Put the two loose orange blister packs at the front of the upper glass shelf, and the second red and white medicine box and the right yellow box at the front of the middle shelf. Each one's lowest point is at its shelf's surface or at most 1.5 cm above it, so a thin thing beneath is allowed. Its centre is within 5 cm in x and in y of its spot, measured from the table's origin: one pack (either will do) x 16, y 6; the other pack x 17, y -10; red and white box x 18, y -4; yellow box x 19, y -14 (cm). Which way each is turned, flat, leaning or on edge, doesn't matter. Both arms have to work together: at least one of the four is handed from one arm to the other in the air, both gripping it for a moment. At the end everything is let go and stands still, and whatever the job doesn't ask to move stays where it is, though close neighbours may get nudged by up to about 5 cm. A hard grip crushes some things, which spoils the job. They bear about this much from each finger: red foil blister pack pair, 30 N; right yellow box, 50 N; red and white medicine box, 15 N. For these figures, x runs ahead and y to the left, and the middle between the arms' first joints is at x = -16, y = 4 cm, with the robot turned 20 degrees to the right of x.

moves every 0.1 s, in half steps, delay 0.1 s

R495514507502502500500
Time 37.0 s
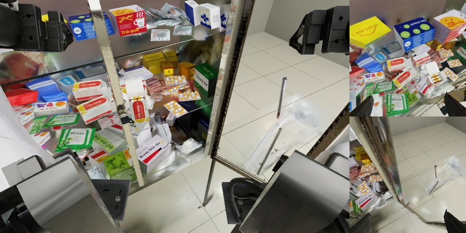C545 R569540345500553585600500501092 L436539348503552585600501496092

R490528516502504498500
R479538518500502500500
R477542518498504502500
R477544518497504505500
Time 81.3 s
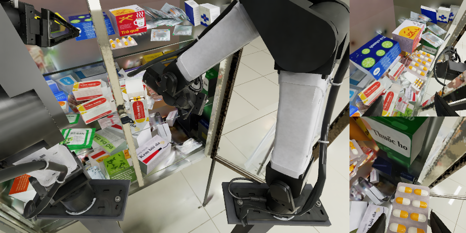C545 R519606375538566565587497452055 L442539359553543573582497442065

R532434444506490487500
R530416447508490489500
R516386463516494497500
R505366479523496502500
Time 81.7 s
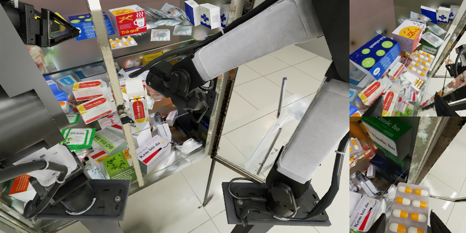C545 R523596366537564567591492458055 L442539359553543573582497442065

R495358495523500504500
R489348506526500508500
R486350514523500506500
R486352516521496503500
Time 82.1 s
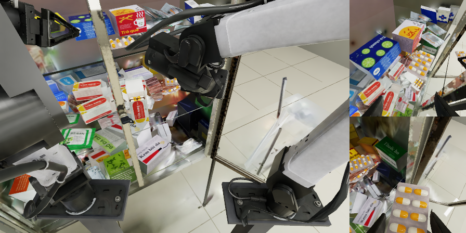C545 R524572362534560573592495462055 L442539359553543573582497442065

R480368527516498499500
R479382534512500496500
R473402545504500499500
R468424552498500500500
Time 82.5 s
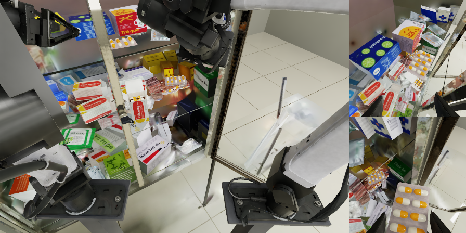C545 R520552365530556577593500464055 L442539359553543573582497442065

R465450560492500499500
R460470565488500500500
R455490572484500501500
R453500574482500499500
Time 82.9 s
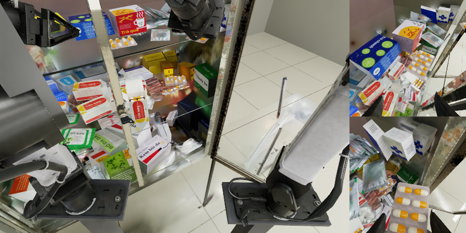C545 R516544373529558576593501463055 L442539359553543573582497442065

R453508572484500501500
R456514566486500504500
R464516552488500504500
R473518545492500503500
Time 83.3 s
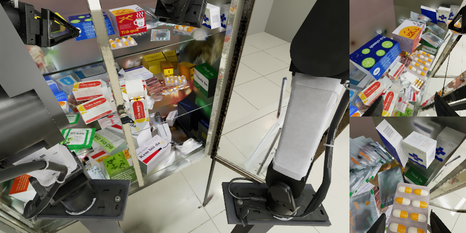C545 R508544384528564571593500463055 L442539359553543573582497442065

R478518542494502503500
R482518539
R484518537
R487516532496502501500
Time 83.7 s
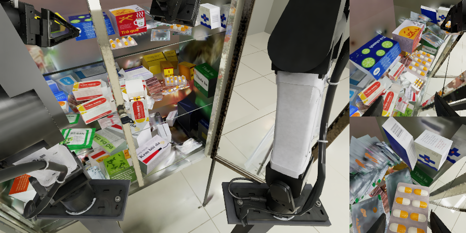C545 R505546387528566570593500463055 L442539359553543573582497442065

R491518530
R494520527
R496524525
R499530520
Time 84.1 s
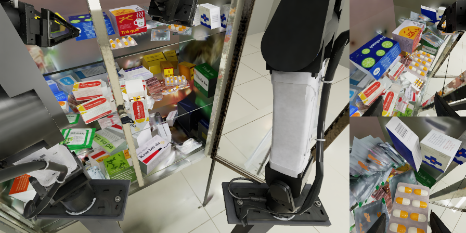C545 R504546390526566570593503463055 L442539359553543573582497442065

R501532516495500497500
R502530514493500495500
R506522511495502495500
R506516511
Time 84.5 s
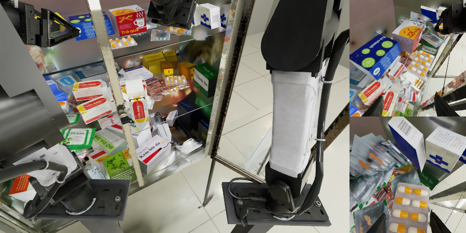C545 R503549391525567570593502464055 L442539359553543573582497442065

R506516511
R506516511
R504516510
R501514508
R499510504
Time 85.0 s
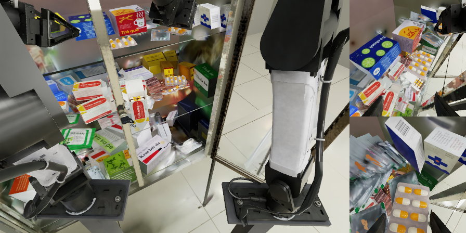C545 R504550392527567569593501463055 L442539359553543573582497442065

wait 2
R500496500
R500496502
R500496502
R500496502
R500496502
R500496502
R500496502
R500496500
R500496500500500500515
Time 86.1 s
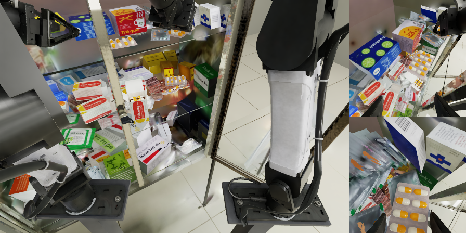C545 R504551392528567569593499463055 L442539359553543573582497442065

R502496498500500500515
R499490494500500500508
R496484490
R495458481511502504500
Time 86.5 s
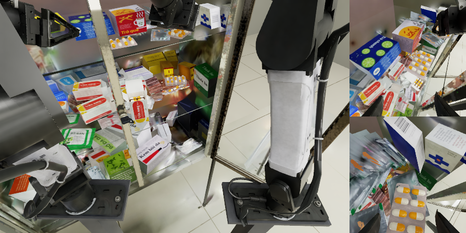C545 R504549391528568568593498463069 L442539359553543573582497442065

R494440473520504509500
R505452455521502507500
R519462438523500506500
R537474429523500504500
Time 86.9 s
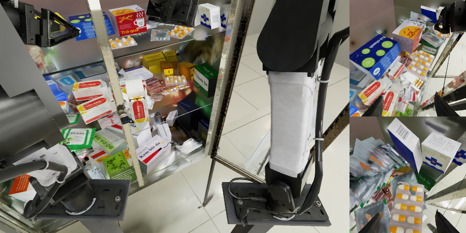C545 R504545387527563573593502463069 L442539359553543573582497442065

R546486430521502503500
R543498437521500503500
R539504441521500503500
R536516448520498501500
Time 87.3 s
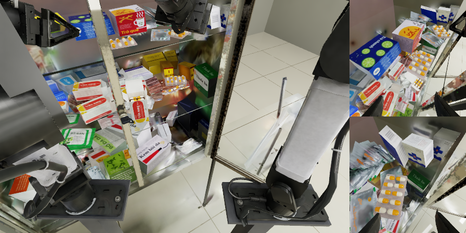C545 R509544378526556579593507464069 L442539359553543573582497442065

R535526456520498497500
R533536464517498495500
R530542471517496493500
R525548480515496494500
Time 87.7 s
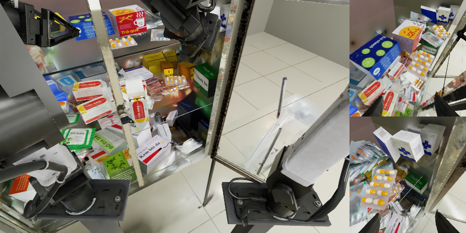C545 R514549373524546585593513466069 L442539359553543573582497442065

R524552484513498492500
R523558490511498490495
R523560494511498490495
R524560500508500489494
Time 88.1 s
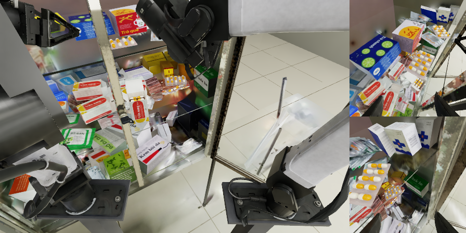C545 R515558373524539589593516468065 L442539359553543573582497442065

R525560504506502487495
R523564506506502485500
R519572507504500485500
R517574505501498484500
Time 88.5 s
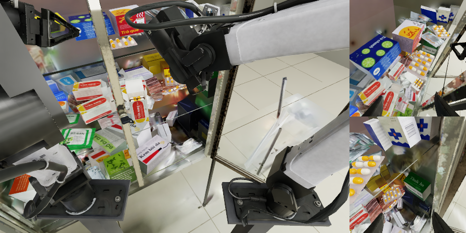C545 R516565376524532591593519469060 L442539359553543573582497442065

R515572506499498482500
R513566508499498484500
R511564508500498486500
R511564508500498486500
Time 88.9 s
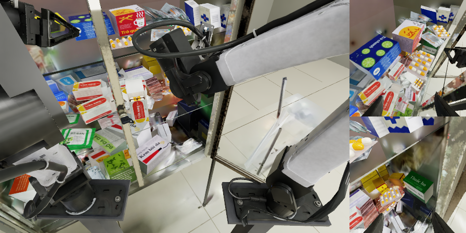C545 R516572379525529593593518470060 L442539359553543573582497442065

R511566508500496486500
R508566511498496486500
R504568514496494486500
R499566516496492488500
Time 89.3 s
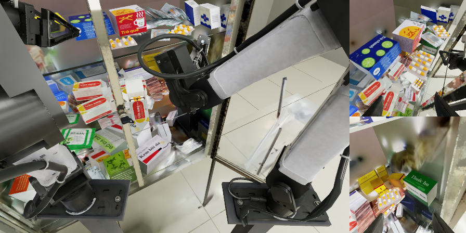C545 R515580383525523594594519470060 L442539359553543573582497442065

R497568517496492488500
R487560530498490488500
R478552542500490490500
R476554552496490486500
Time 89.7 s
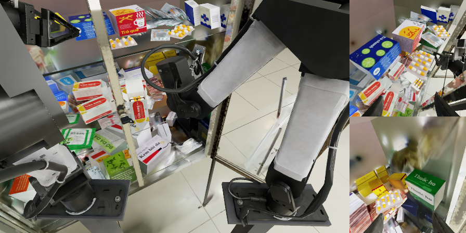C545 R514588390526519595594519471060 L442539359553543573582497442065

R469552562494490487500
R470540553494490491500
R467532558492490491500
R464522565493492493500
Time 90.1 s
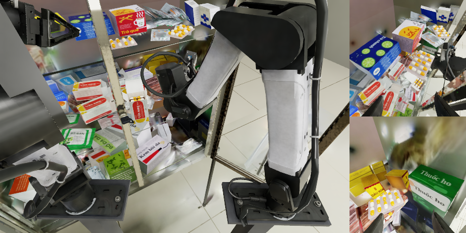C545 R512595398527520594595512470060 L442539359553543573582497442065

R464518566493492493500
R468518568491492497500
R473518573492494501500
R476512563495494505500
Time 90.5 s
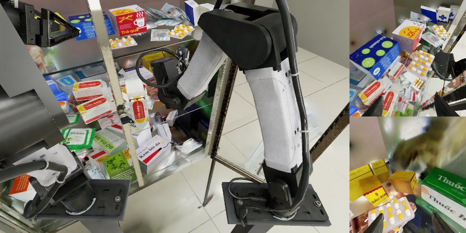C545 R508598412529523593595508469060 L442539359553543573582497442065

R483510559495494507500
R490512554493494509500
R495510556494496511500
R493510544496496513500
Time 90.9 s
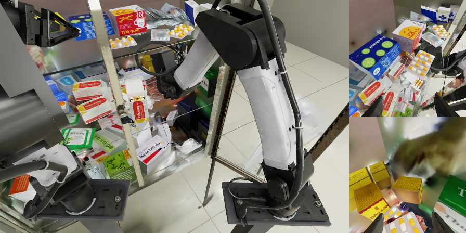C545 R508599421530526592594507467060 L442539359553543573582497442065

R491510534496494513500
R490510526496494511500
R494510525496494511500
R493508521495496509500
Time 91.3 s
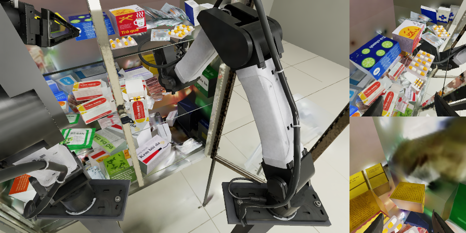C545 R509599427530528591594510466060 L442539359553543573582497442065

R493510519495496509500
R493510517497496509500
R495510517497494509500
R495510517497494509500
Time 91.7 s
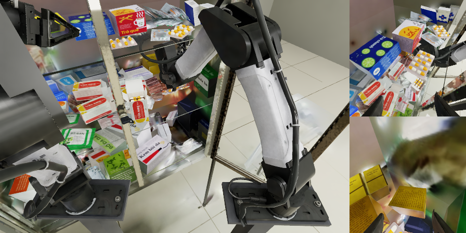C545 R510599429531530590593510465060 L442539359553543573582497442065

R492510511497494509500
R489508506497494507500
R486508502497494507500
R486508502499494506500
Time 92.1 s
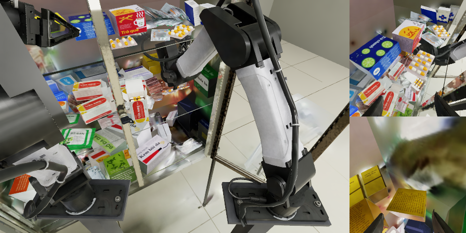C545 R510600431531531590593510465060 L442539359553543573582497442065

R486508502499494506500
R488508502499494506500
R490506502499496506500
R492502501
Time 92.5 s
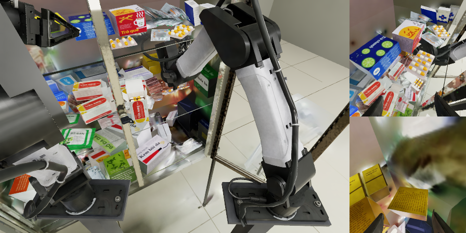C545 R509601431529532590593512466060 L442539359553543573582497442065

R496500501
hold
hold
hold
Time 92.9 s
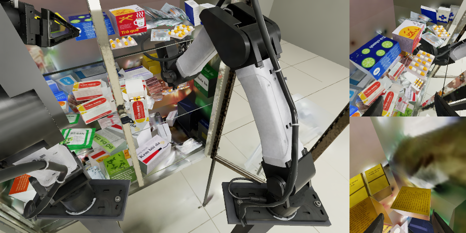C545 R509601431528532590593514467060 L442539359553543573582497442065

hold
hold
R501502506498496498500
R500504514496494499500
R504506528496492499500
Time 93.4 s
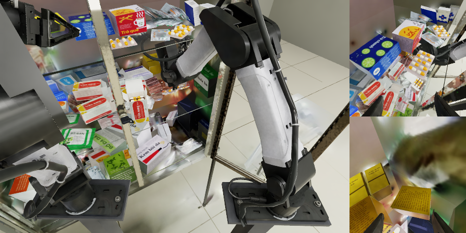C545 R509601432527533590594514467060 L442539359553543573582497442065

R506506536496492499500
R509508533496494499520
R508508527495496497520
R508510515495498497510
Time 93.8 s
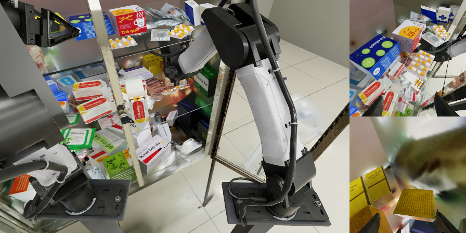C545 R510601437524534591594515469079 L442539359553543573582497442065

R511508506495502497500
R512504502497504496500
R512502502500506498500
R512504502498506498500
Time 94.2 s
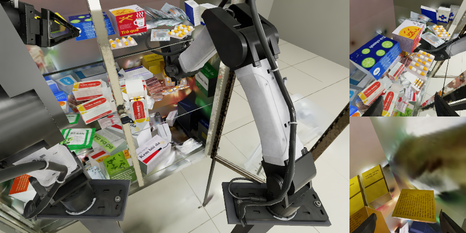C545 R510602437525536590594513469080 L442539359553543573582497442065

R515508504498506498500
R515514506496506501500
R515520508492506501500
R513522508490506504500
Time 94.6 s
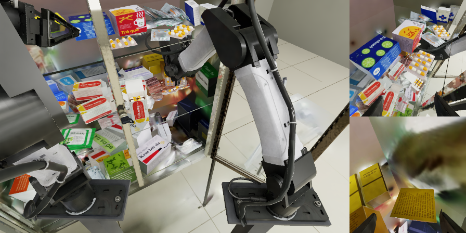C545 R511604438526539588594511467080 L442539359553543573582497442065

R511520508493504505500
R509518507495502505500
R509518503494502503500
R508516501496502503495
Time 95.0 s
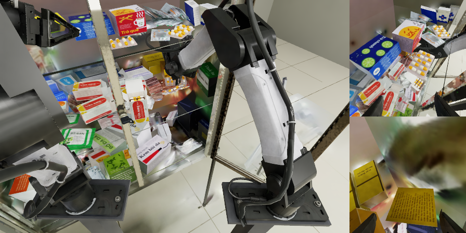C545 R511605439526542587593512466080 L442539359553543573582497442065

R508514501498502502495
R508512501498502500493
R508512501498502500493
R508510501498502500493
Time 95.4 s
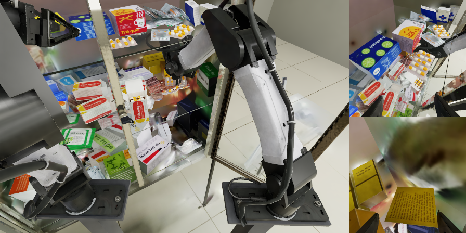C545 R511606439526543586593513465070 L442539359553543573582497442065

R508510499498500498493
R504508499498500498493
R504508497498500498493
R502508498498500498493
